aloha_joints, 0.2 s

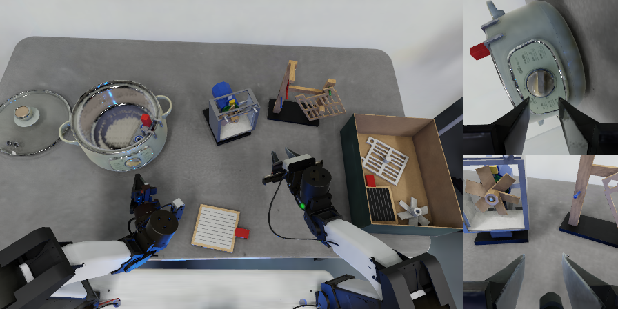R joints 18 79 25 34 -1 1, 372 -186 102, 88 29 -38, 29 -95 -4, 36. L joints -52 89 18 42 -71 80, 290 196 92, 92 35 -18, -27 23 -93, 29. Camera 15 -4 852, 42 -6 -90, -1 -100 6
[-0.910, 1.555, 0.314, 0.738, -1.241, 1.389, 0.34, 0.313, 1.378, 0.433, 0.593, -0.019, 0.021, 0.42]

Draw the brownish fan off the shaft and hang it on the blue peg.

[-0.910, 1.555, 0.314, 0.738, -1.241, 1.389, 0.34, 0.482, 1.749, 0.451, 1.214, 0.114, 0.014, 0.42]
